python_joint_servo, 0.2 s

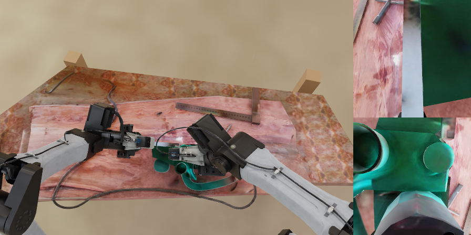R joints 40 83 65 -51 7 -49, 261 -118 142, 34 12 -93, 94 -6 33, 54. L joints -21 104 55 -7 43 70, 332 56 75, 13 -79 -60, -94 10 -34, 12. Camera -12 -30 893, 47 -1 -88, -3 -100 0
right.servo_j([0.702, 1.454, 1.130, -0.897, 0.125, -0.855])
right.gripper.move(0.054)
left.servo_j([-0.371, 1.822, 0.967, -0.118, 0.758, 1.226])
left.gripper.move(0.012)

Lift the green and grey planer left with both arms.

right.servo_j([0.727, 1.451, 1.274, -0.946, 0.174, -0.870])
right.gripper.move(0.036)
left.servo_j([-0.321, 1.732, 1.010, -0.162, 0.774, 1.258])
left.gripper.move(0.000)
